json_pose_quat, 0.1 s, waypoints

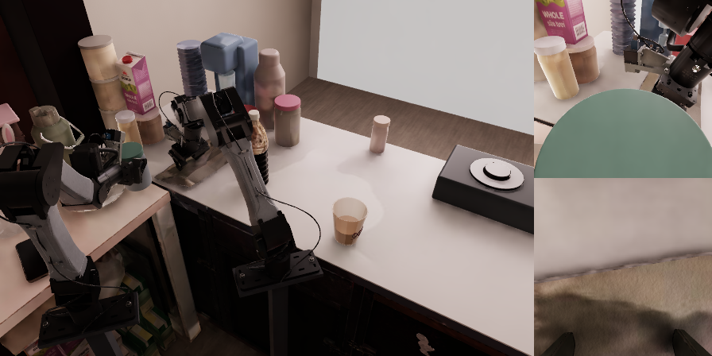R 506 -67 20, 29 19 -94, 56 -83 1, 70. L 388 89 147, 83 -48 -27, -50 -87 0, 80. Camera -616 -38 837, 75 -20 -63, -28 -96 -2
{"right": {"position": [0.506, -0.067, 0.020], "rotation": [0.046, -0.940, -0.290, -0.170], "gripper": 0.070}, "left": {"position": [0.388, 0.089, 0.147], "rotation": [0.157, 0.770, -0.206, 0.583], "gripper": 0.080}}

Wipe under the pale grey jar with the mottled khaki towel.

{"right": {"position": [0.499, -0.022, -0.019], "rotation": [0.079, -0.936, -0.307, -0.153]}, "left": {"position": [0.389, 0.089, 0.147], "rotation": [0.157, 0.772, -0.206, 0.581], "gripper": 0.073}}
